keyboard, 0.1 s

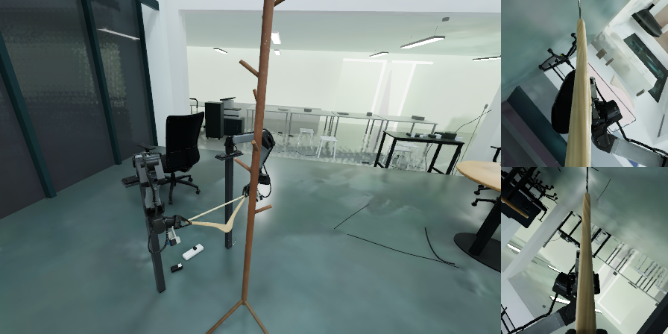R -294 734 941, 83 37 43, -56 61 56, 12. L -3 724 1232, -46 36 -81, 50 -65 -57, 30. Camera 1417, 2 38 92, 100 -5 0

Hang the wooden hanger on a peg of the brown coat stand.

R> x12 L> x4
